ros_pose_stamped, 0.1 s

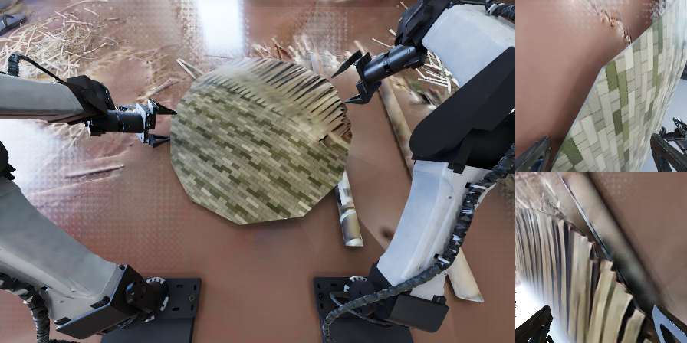R 572 -285 116, 43 40 -81, -53 -62 -58, 93. L 473 296 48, 49 -59 -64, 49 -42 76, 93. Camera 103 -1 451, 44 0 -90, 0 -100 0
right_pose: {position: {x: 0.5724, y: -0.2847, z: 0.1163}, orientation: {x: -0.888, y: 0.340, z: -0.139, w: 0.276}}
right_gripper: {position: 0.0932}
left_pose: {position: {x: 0.4733, y: 0.2955, z: 0.0481}, orientation: {x: 0.834, y: 0.354, z: 0.121, w: 0.406}}
left_gripper: {position: 0.0932}

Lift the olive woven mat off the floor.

right_pose: {position: {x: 0.5593, y: -0.2942, z: 0.0991}, orientation: {x: -0.893, y: 0.347, z: -0.103, w: 0.268}}
left_pose: {position: {x: 0.4818, y: 0.2893, z: 0.0537}, orientation: {x: 0.841, y: 0.356, z: 0.146, w: 0.380}}
